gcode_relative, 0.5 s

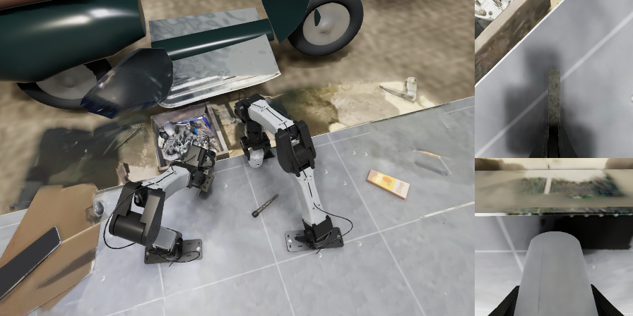R 334 -78 53, -32 -6 -95, 19 -98 0, 60. L 259 134 17, 27 -17 -95, -52 -85 1, 10. Camera -165 27 973, 48 -3 -88, -8 -100 -1

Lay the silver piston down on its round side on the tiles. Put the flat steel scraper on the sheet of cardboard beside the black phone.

T1 G91 G1 X1.1 Y-0.1 Z15.7 A1.5 B-5.2 C-0.4 S19.4
T2 G91 G1 X-2.1 Y1.3 Z22.2 A0.1 B0.2 C0.0 S0.0
